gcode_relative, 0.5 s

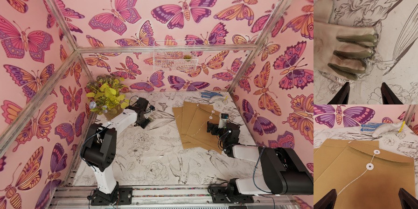R 377 -319 76, 90 -6 -43, -8 -100 -4, 95. L 400 163 67, 34 -7 -94, -64 -75 -18, 51. Camera -51 66 800, 64 0 -77, -1 -100 -1

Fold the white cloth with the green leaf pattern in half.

T2 G91 G1 X24.3 Y-8.5 Z-4.2 A3.4 B8.2 C-6.3 S50.0
